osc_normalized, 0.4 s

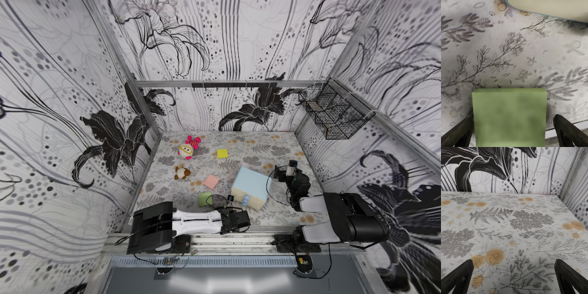R 361 -323 102, 97 -5 -25, -5 -100 4, 92. L 101 29 23, 29 -8 -95, -27 -96 0, 92. Camera -55 59 799, 64 0 -77, -1 -100 0

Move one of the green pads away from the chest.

[0.000, 0.000, 0.000, 0.000, 0.000, 0.000, -1.00, -0.003, 0.004, -0.001, 0.000, 0.000, 0.000, -1.00]
